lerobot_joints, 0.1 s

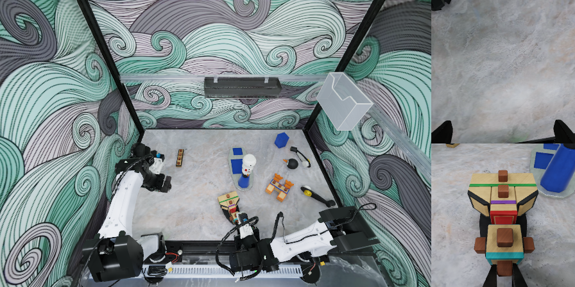R joints 100 87 34 -21 58 72, 99 -37 63, 82 28 -50, 32 -95 -1, 12. L joints 7 69 65 -73 4 16, 228 314 169, 25 -5 -97, -17 -98 0, 98. Camera -138 68 869, 66 -1 -75, 0 -100 0
{"right_j1.pos": 100.1, "right_j2.pos": 87.4, "right_j3.pos": 34.4, "right_j4.pos": -20.9, "right_j5.pos": 58.2, "right_j6.pos": 72.2, "right_grip.pos": 13, "left_j1.pos": 7.0, "left_j2.pos": 68.7, "left_j3.pos": 64.6, "left_j4.pos": -72.5, "left_j5.pos": 4.5, "left_j6.pos": 16.1, "left_grip.pos": 100}

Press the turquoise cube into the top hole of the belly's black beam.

{"right_j1.pos": 99.9, "right_j2.pos": 87.2, "right_j3.pos": 34.3, "right_j4.pos": -20.9, "right_j5.pos": 57.5, "right_j6.pos": 72.0, "right_grip.pos": 29, "left_j1.pos": 7.0, "left_j2.pos": 68.8, "left_j3.pos": 64.6, "left_j4.pos": -72.5, "left_j5.pos": 4.5, "left_j6.pos": 16.1, "left_grip.pos": 100}
